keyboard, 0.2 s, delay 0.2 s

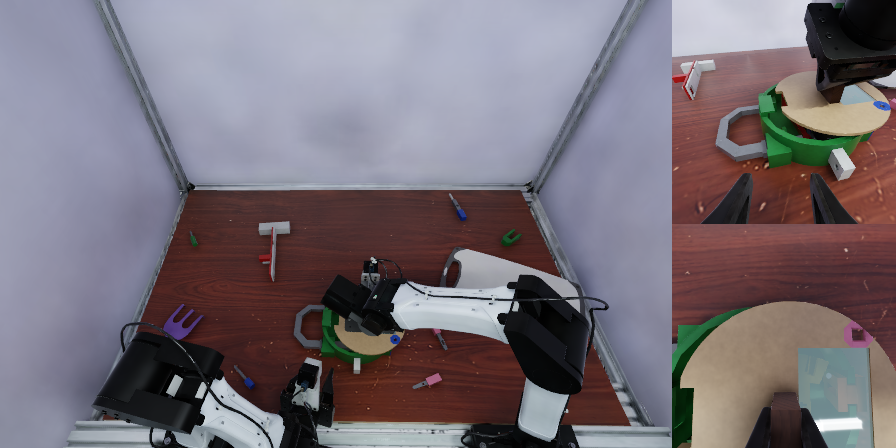R 59 782 405, 2 87 50, 100 1 -6, 16. L -47 783 277, 27 24 93, 96 0 -27, 43. Camera 862, -1 75 66, 100 2 0

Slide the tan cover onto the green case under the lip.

R> r1 x16 L> x1
